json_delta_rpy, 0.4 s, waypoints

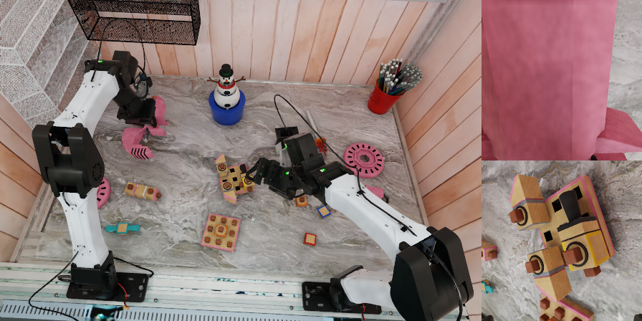R 270 -84 125, 27 60 -76, -7 -77 -63, 85. L 456 263 111, 13 -19 -97, -9 -98 18, 31. Camera -91 -30 853, 50 1 -86, 4 -100 2

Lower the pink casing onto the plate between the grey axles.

{"right": {"position": {"x": 0.6, "y": 0.3, "z": 43.9}, "rotation": {"roll": 32.3, "pitch": 5.6, "yaw": -10.2}, "grip": 0.94}, "left": {"position": {"x": -41.9, "y": -53.4, "z": 30.7}, "rotation": {"roll": -15.9, "pitch": 3.3, "yaw": 1.6}, "grip": 0.20}}
